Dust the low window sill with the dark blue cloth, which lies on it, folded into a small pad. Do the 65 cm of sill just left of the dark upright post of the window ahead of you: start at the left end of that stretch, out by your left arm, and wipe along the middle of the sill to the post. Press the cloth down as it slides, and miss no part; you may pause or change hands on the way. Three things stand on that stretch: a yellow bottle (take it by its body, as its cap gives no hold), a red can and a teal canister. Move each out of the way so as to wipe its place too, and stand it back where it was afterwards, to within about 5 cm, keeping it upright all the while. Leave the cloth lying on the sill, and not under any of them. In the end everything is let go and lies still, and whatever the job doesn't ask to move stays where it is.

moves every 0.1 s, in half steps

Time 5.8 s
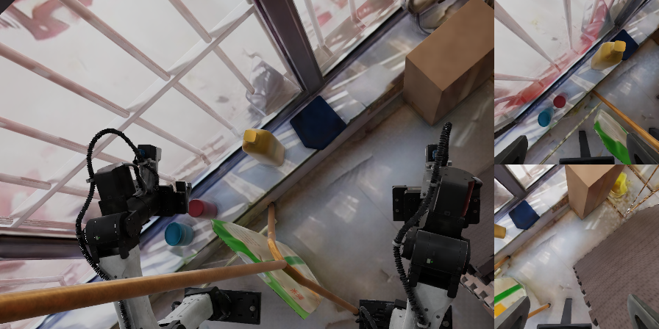C572 R522751279504585552600498497094 L387751286506591542600497493094

R474518512505490503500 L490520492502500501500
R450536522512478506500 L480542484503498503500
R411560541520462506500 L464572469507498503500
R384562556532450507500 L453578464517498504500
R367558572543442508500 L448586463523500503500
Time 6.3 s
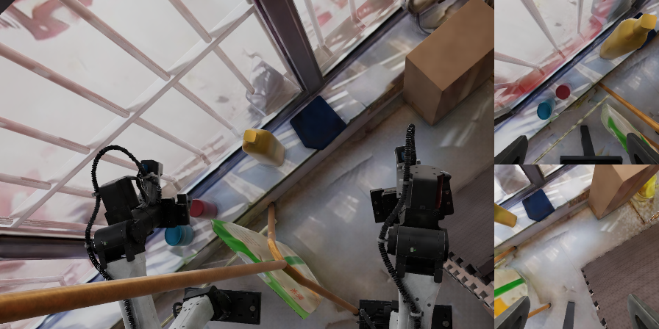C572 R508766282491585551599501516094 L380768278503593537600497499094

R365554583548440511500 L452586470527504502500
R363550590551438515500 L452588478527508502500
R359546593554438518500 L453590482528510504500
R356546593553436523500 L453590482530512503500
R352550596549436524500 L453590482530512505500
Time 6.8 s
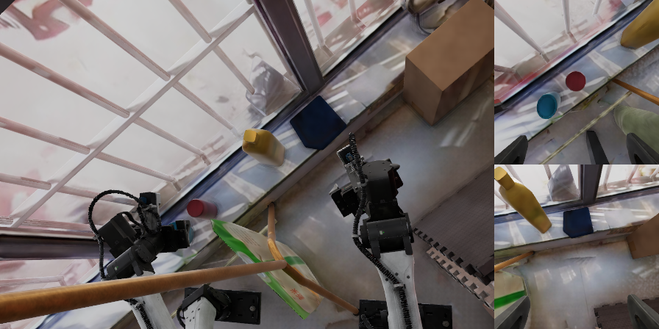C572 R485783292465575557587503549094 L370791267503591541600495505094

R349552593547434526500 L451588485530514507500
R346550589546432530500 L450588487531516509500
R345546584545432535500 L445588486529516510500
R344544580544432537500 L443592485529514510500
R342542572542430539500 L443592487527514512500
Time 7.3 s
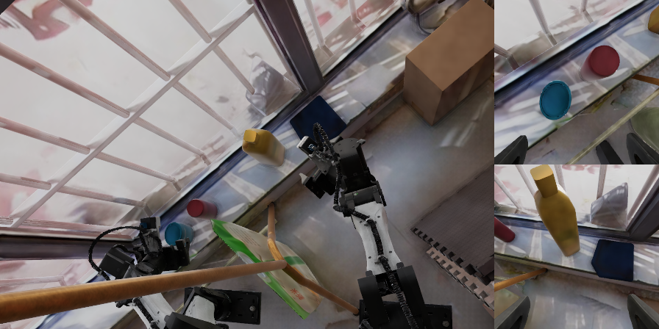C572 R456808307433560543559508581094 L360818256504588548599491509094

R342532572541430542500 L441590487528514514500
R362506569540440540500 L446566496527516518500
R384490556537448536500 L449546502525514519500
R425472532531464526500 L464514513523514519500
R454468515523476519500 L479496517520512516500
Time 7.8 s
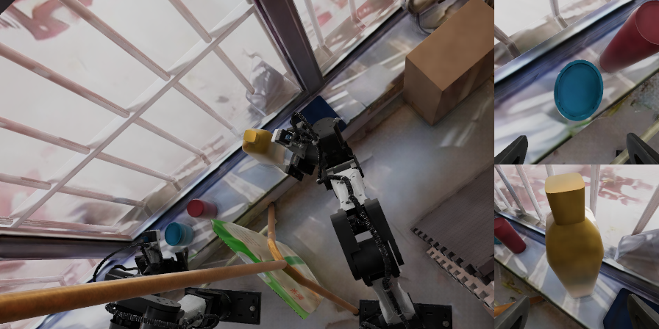C572 R436816317414542528533505594094 L352833251501585553600494506094

R474470504515484513500 L494488518516510508500
R482478502512488509500 L503490514513508503500
R484482502510490506500 L507490511512506499500
R484484504508490506500 L509492510512504497500
R486486503508492506500 L511492510511504495500
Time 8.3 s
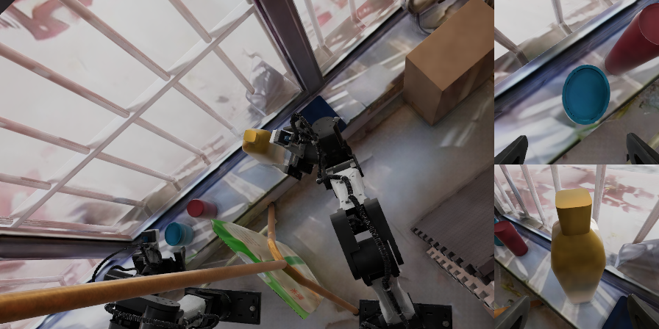C572 R435814317412539527530503595094 L350832252499583555600499504094

R486486503508492506500 L511492510511504495500
R486488503507492504500 L512494509509502494500
R488490501505492505500 L512494509509502494500
R488490501505492505500 L512494509509502494500
R488490501505492505500 L512494509509502494500
R488490503505492505500 L512494509509502494500
R488490503505494505500 L512494509509502494500
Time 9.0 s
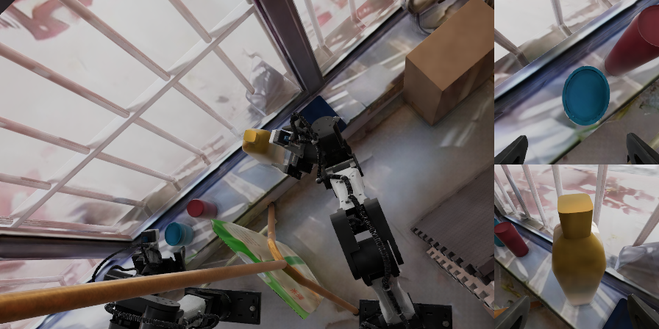C572 R434814317411538526529502596094 L350832252499583556600499503094

R488492503505494503500 L512494507509502494500
R490496500505496503500 L510496506507502494500
R490496500503496503500 L509498502
R490496500503496503500 L506500501
R492496500503496503500 L506500499
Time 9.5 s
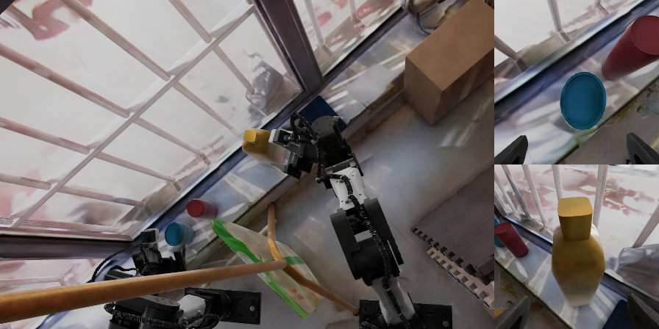C572 R434813317411538526529501596094 L351831253500581559600498502094

R492496500503496503500 L504500499
R492498500503496503500 L504500499
R492498500503496503500 L504500499
R492498500503496503500 L504500499
R492498500 L504500499
R492498500 L504502499
R461514507 L505530519
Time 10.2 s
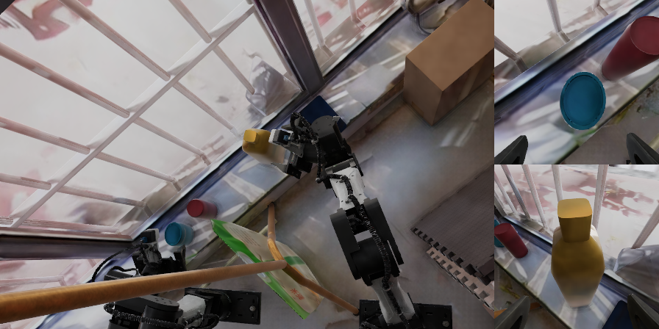C572 R434813317411538526529501596094 L351832253501581559600497502094

R432528516 L505558540
R405542522 L501580557
R400544528 L485580569500496508500
R425530530 L462558558502492516500
R448518533502506501500 L452536548503488520500
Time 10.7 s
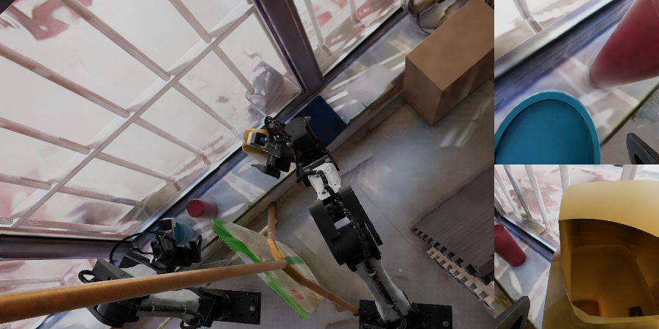C572 R417822319410537521523501597094 L357847262510581558599489498094

R476504528502508501460 L452514532503488520460
R489500523502508501460 L460502522502490518460
R497500515500506502467 L468498512501492514462
R496502509500504502481 L479500507498494509481
R496502507500504502482 L483500506498496509483
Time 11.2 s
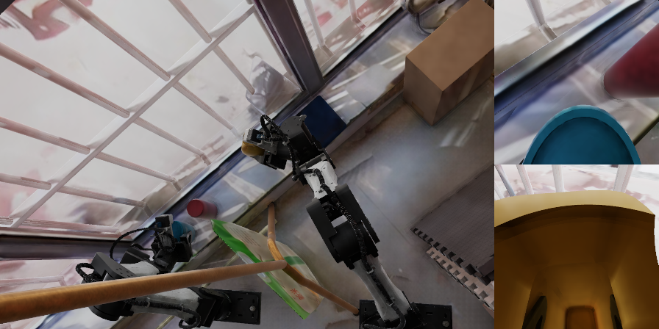C572 R415822321410537524525500597061 L354848264504580559600494501054

R496502507500502502482 L483500506498496509484
R496502507 L483500506498496509484
R489470515510500508490 L477482507500496510490
R482436521520498514490 L471466509503498512490
R480392529527498520490 L453432493503494512490
R480350536537498526490 L437402476505490511490
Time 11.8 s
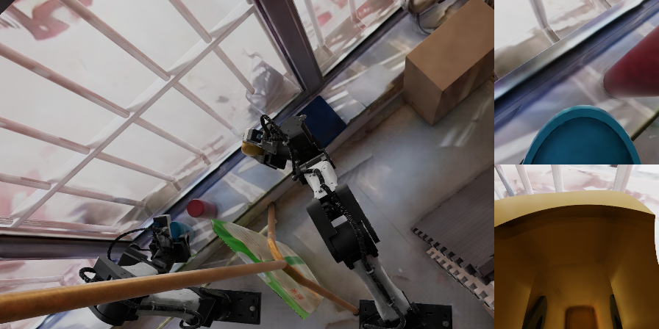C572 R416822321410537524526500597061 L352844263502580559600495504054

R501310547537506526490 L411412435504482509490
R520272559539514526490 L403436402503480505490
R564256580541532525490 L412468377500482498490
R609246604545550526490 L420480371501486498490
R647264620545564526490 L412486381504488499490
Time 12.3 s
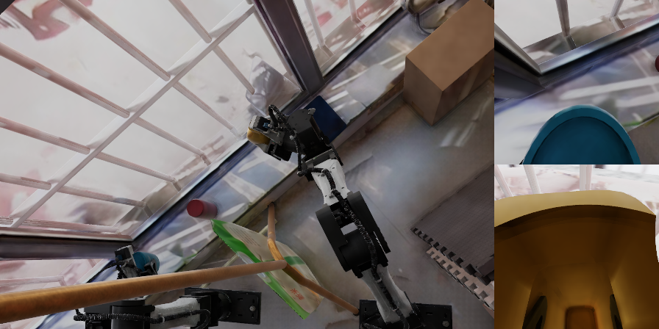C572 R426809329415536538541500591061 L330835239485581557597499526053

R667298625542572523490 L400488390504488499490
R666326628542574521490 L383484404504488501490
R657332627544574521490 L368482412505484503490
R647326636548574522490 L359482422507482503490
R643318647552576521490 L354484429506478501490
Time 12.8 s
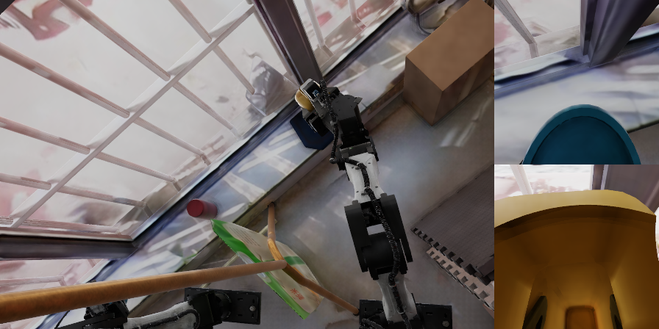C572 R460807349443540572578500562061 L303836217476581554592501539053

R641314664558578521490 L350486437508476500490
R643318680560578519490 L350486437508472498490
R641348672556576518490 L389514454507476496490
R640372658551576517490 L428542472507482494490
R600408612546556514490 L471554492507488494490
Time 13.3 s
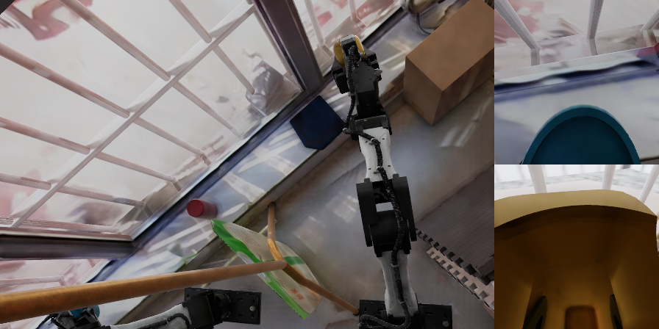C572 R485805376479533592597498523060 L282841207471580552587499550053

R563432576544536512490 L481548496505492497490
R529428547545520510490 L474526496503494505490
R513406546551512509490 L468512493500496510490
R503374549558508509490 L473510492497496507490
R502348551561508508490 L484514492499496502490
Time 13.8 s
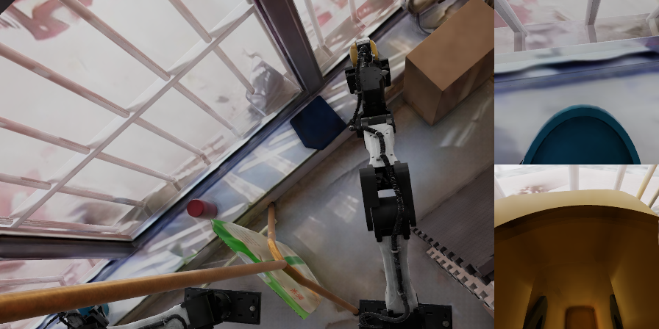C572 R491821378488540591599499513060 L282848207473580553586495551053

R503392540545506506490 L486512491
R502438528530506503490 L484512493
R504476518517506502490 L484512493
R505516505504506501490 L484512493
R506514501504506501535 L484512493496496501540
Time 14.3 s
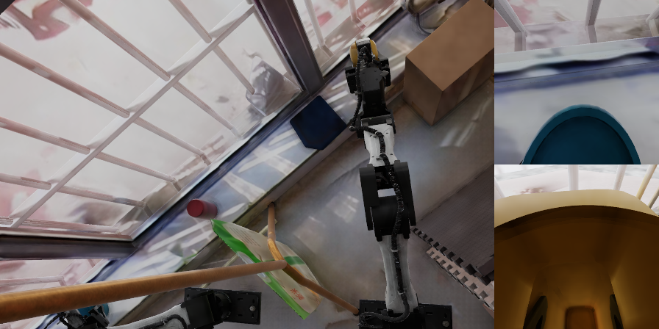C572 R491822378488539591599500513065 L282849207473580553586495551060

R505512497504506501535 L484512493496496501540
R505512497504506501524 L486510493496496501528
R505514497502506501500 L486506493
R506512499502506501500 L486506493
R506510499502506501500 L486506493
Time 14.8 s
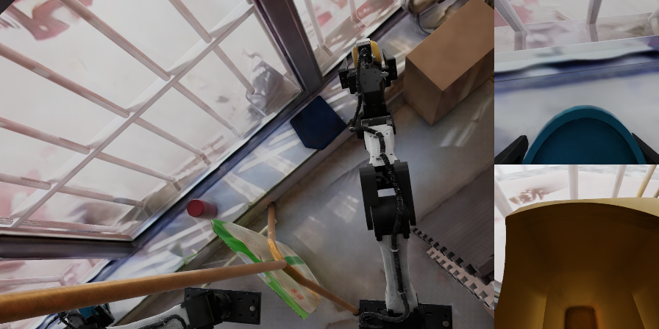C572 R491822378488538592599500513094 L282849207472580553586495551093

R506510499502506501500 L486506493
R506510499502506501500 L486506495
R506510499502506501500 L486506495
R506510499502506501500 L488506493
R506510499502506500500 L486506493
R504512499 L488506494
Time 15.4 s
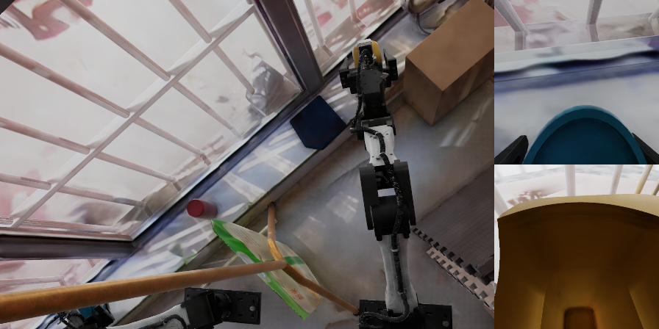C572 R492822378490537592599500511094 L282849207472580553586495551093

R502510500 L486506495
R500506500 L486506493
R498504499 L488506494
R498504499 L488506494
R498504499 L488506494
R498504499 L488506494
R498506499 L488506494
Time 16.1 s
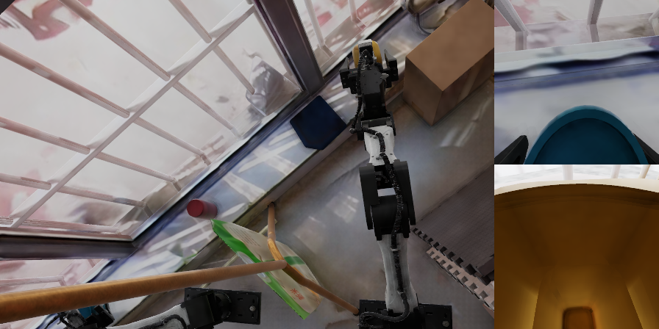C572 R492823378491537592599499510094 L282849207472580553585495552093

R498506499 L488506494
R498504499 L490504494
R500504498 L490500494
R500504500 L493500496
L493500496
L493500497
L493500497
L495500497
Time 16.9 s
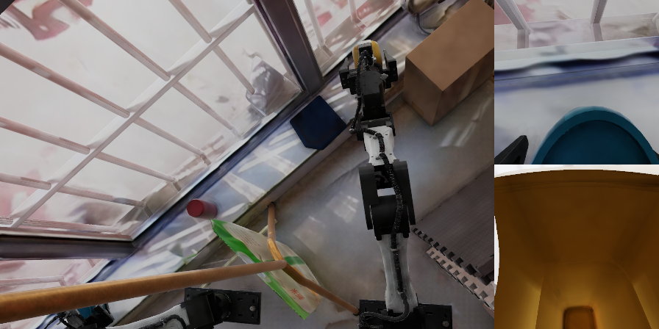C572 R492823378491537592599499510094 L281850207472580553585495553093

L495500495
L495500495
L493500497
L493500497
L493500497
R500488484 L506472480
R502478467 L514444464
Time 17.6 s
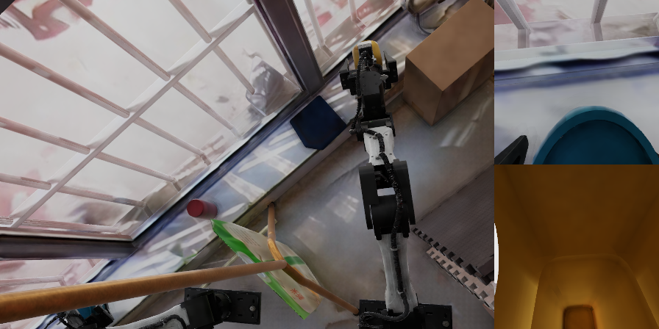C572 R492826376491539592599499510094 L282850206472580553585495553093

R506462439 L536402453497504503500
R507420426 L555360444497506505500
R514400419506496501493 L584342491498518509500
R516394418509492502493 L618354546503530505500
R522432419500484500484 L649390601508540498500
